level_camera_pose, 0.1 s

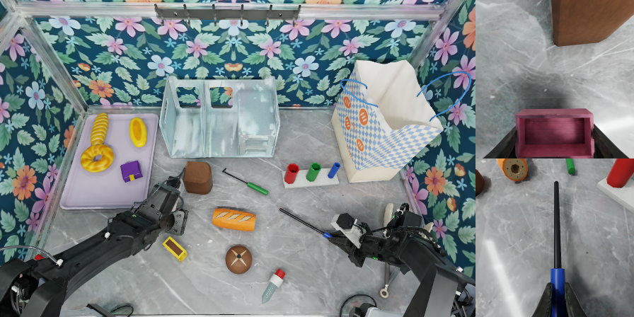R 285 809 238, -64 65 40, 54 2 84, 15. L -178 810 304, 10 87 48, 97 2 -23, 64. Camera 853, 1 85 53, 100 -1 0
R571702309436565540554502584015 L455702326510587548597502477064

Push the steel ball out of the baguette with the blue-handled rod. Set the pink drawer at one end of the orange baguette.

R571702310436564541554500584003 L459706326516586548595501468052
